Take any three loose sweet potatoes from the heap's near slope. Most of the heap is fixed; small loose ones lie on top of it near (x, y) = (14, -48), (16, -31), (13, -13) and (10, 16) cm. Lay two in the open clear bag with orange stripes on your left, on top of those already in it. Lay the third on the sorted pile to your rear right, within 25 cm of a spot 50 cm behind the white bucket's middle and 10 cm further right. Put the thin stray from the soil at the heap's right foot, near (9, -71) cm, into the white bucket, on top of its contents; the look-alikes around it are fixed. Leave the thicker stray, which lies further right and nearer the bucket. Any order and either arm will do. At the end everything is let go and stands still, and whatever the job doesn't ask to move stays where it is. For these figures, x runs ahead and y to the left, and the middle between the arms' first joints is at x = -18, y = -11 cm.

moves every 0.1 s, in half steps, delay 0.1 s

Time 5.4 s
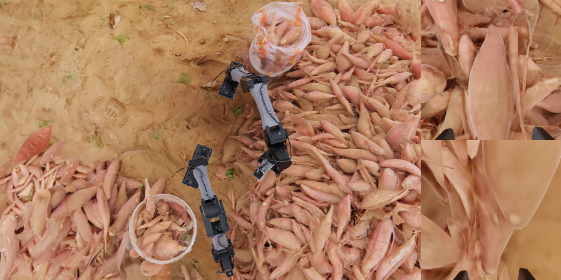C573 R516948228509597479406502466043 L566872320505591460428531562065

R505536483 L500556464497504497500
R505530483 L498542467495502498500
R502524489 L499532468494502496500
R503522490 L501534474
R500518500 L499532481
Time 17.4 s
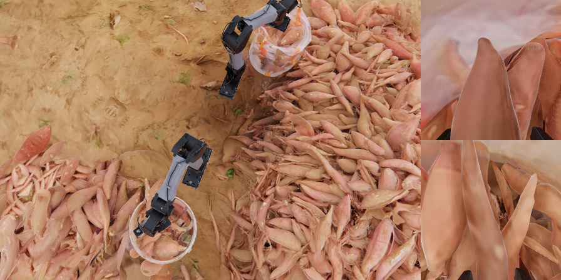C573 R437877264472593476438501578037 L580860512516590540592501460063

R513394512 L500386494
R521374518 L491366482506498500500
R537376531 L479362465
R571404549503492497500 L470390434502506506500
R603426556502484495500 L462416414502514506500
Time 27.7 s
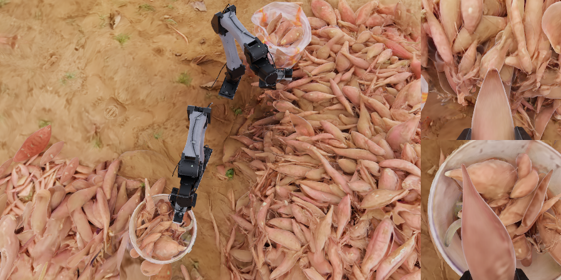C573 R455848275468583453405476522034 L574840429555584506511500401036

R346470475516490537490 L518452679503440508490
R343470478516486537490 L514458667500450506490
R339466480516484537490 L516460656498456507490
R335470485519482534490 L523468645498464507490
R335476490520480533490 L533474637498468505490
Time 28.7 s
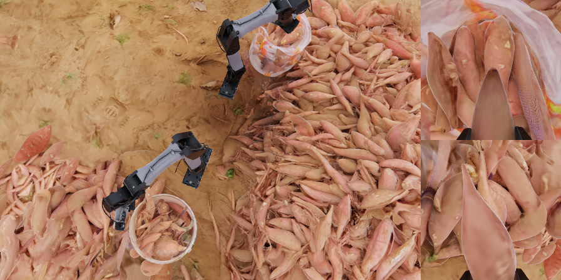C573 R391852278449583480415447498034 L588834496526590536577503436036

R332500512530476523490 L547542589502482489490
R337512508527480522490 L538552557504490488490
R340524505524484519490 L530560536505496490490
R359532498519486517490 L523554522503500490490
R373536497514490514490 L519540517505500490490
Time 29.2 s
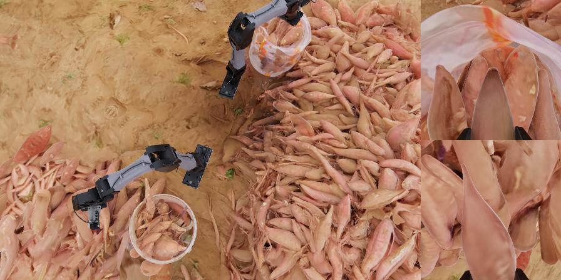C573 R357862280444582487421443479034 L594848509523590537582502443036

R398532494509494512490 L515516512505500490490
R412526492503498509490 L512500504505500490490
R433514490501500508490 L507494502504502492490
R446508492498500507490 L504496499502502493490
R467498497498500505490 L501498496
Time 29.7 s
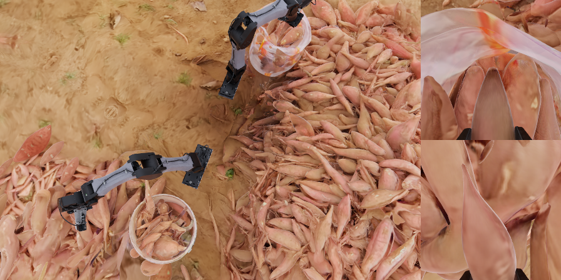C573 R344870279443581489423442475034 L596849511525589539582501443036

R478492497498500505490 L498498494
R485488499 L498496494
R488486496498502505490 L497490497
R488486496498502505490 L497486499
R488488496 L497486499
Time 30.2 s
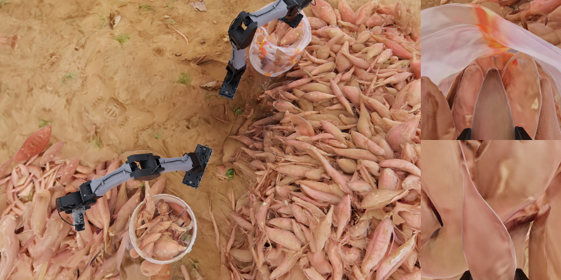C573 R343871279442581489423441474034 L596851511526589538582501443036

R490490495 L497488499
R493494498 L499494498
hold
hold
hold
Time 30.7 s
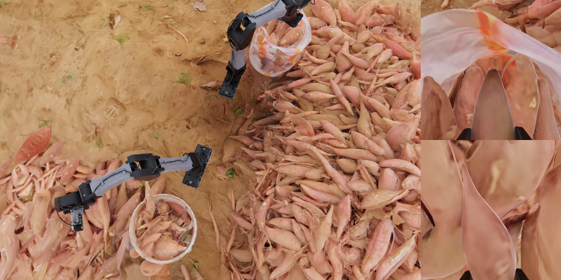C573 R342869279440579488424440475034 L596849510527588539582500443036

hold
hold
hold
R489512498 L501520502
R475526496 L501540504
R460546495 L502556506
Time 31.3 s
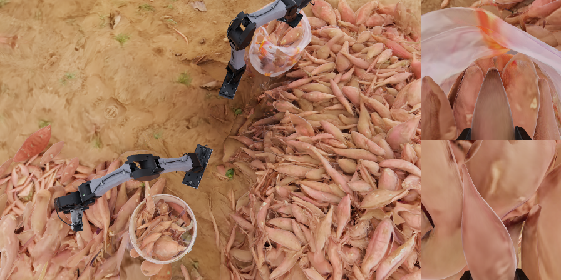C573 R340870278440579488425439475034 L595852510527588538582500443036

R454560496 L506554511
R455558499 L512544515
R461548499 L514538516
R467536497 L514530514
R470528494 L511528513
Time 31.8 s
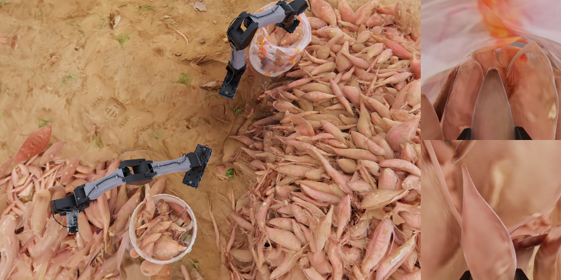C573 R331882278441580490424440476034 L595862511527588538582500443036

R476524494 L508520510
R482526496 L507516508
R487524498 L505512507
R487522498 L504512505
R494516500 L501514504
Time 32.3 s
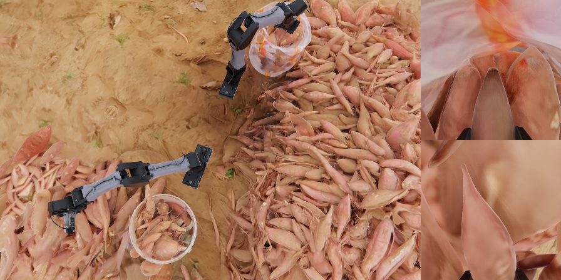C573 R326886277439579490425439477034 L596863512529587540582499443036

R500512500 L501514504
R504510501501496496514 L501514502498500505514
R504510501501496496515 L501512502498500505514
R505510502501496496511 L500508500499500503510
R510520505502496493500
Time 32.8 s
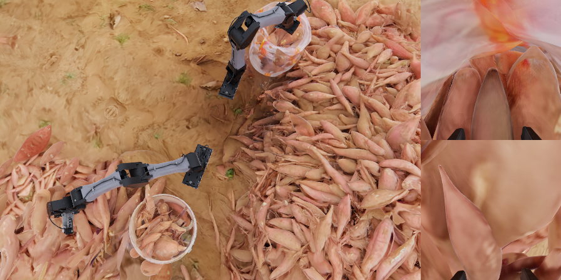C573 R325885276438577489426437477047 L596864512527588539582500443048

R510522505502496493500
R511520502502496493500
R511520502502498493500
R511520502502498493500
R511520502502500493500
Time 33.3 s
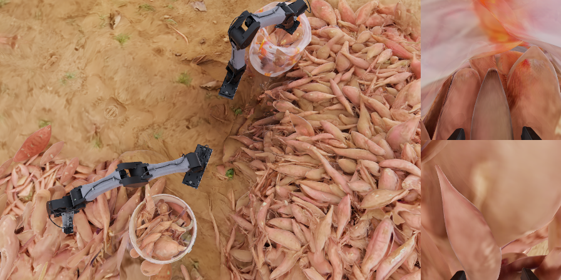C573 R325885276438578488426437476047 L596864512527588539582500443048

R511520502502500493500
R511520502502500493500
R511518502502500493500
R510518503502500493500
R511518502502500493500
R523504504502500493500 L499480498
R534488507502500493500 L499462496
R557460511502500493500 L495424491
R574428516504500492500 L491392488
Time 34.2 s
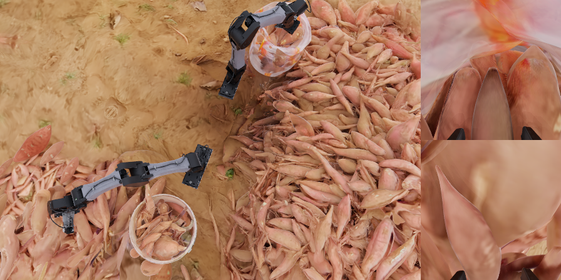C573 R326884276437576486427436476047 L596861512527588539582500443048

R583398519504502492516 L480376475500498500516
R581376519504504494516 L465374464497498503516
R566368518504506499520 L457390452496498506520
R553364512501506504512 L452404449496498506512
R538368505499506509511 L454428455496498506511
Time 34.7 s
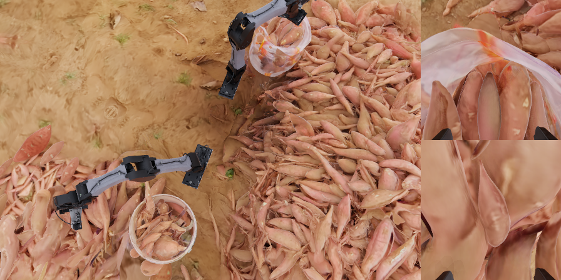C573 R340873281445583487422444474075 L595838509529587539581499442076

R530376502498506511506 L457444463498496505505
R520394497498506511500 L467462474
R512406493498506513500 L476472481
R505410492497506516500 L481476488
R501406491496506518500 L484474491
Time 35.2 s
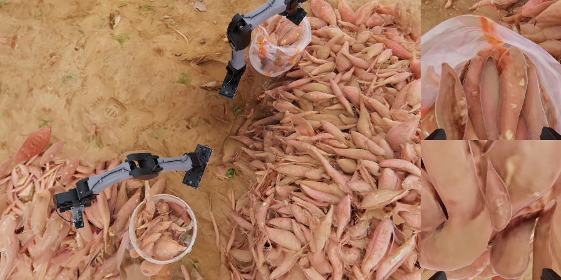C573 R344871282448585488420447473080 L592835506526589537581500442079

R499404492496506518500 L487472492503496497500
R499404492496506518500 L487472494505496496500
R497408491494506519500 L490476495505496496500
R495426493495504517500 L490484497
R496458499497504510500 L496494499
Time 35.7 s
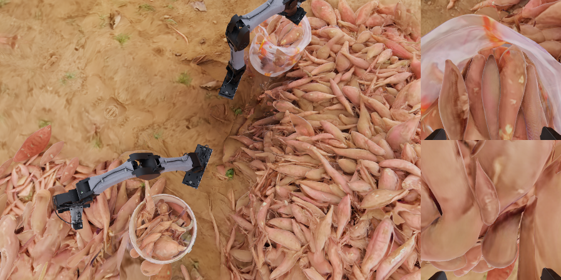C573 R344860280442580488423441475080 L591832504528588539582499443079

R494492502
R497516503
R499522503
R498520501
R498520501
R498520501
R498520501
R498520501
R500518500
R500518500
R500516500
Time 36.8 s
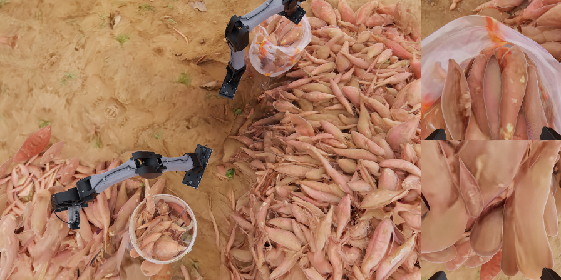C573 R343857280440579489424439476080 L590831505527588539582500443079

R500512500
R500506500
hold
hold
hold
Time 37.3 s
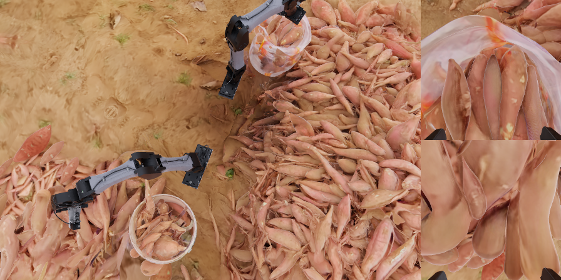C573 R343858280440580489424440476080 L590831505527588539582500443079

hold
hold
hold
hold
hold
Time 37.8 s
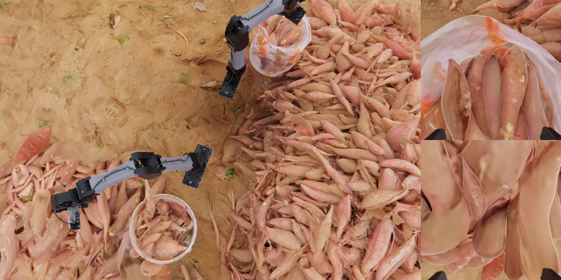C573 R343858280440580489424440476080 L590831505527588539582500443079

hold
hold
hold
hold
hold
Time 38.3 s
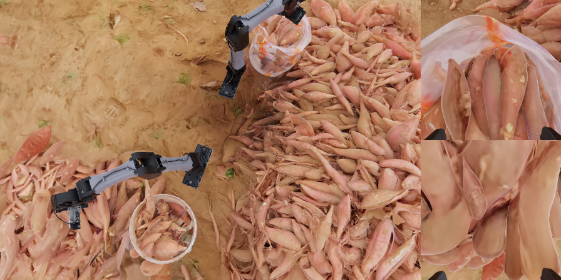C573 R343858280440580489424440476080 L591831505527588539582500443079

done
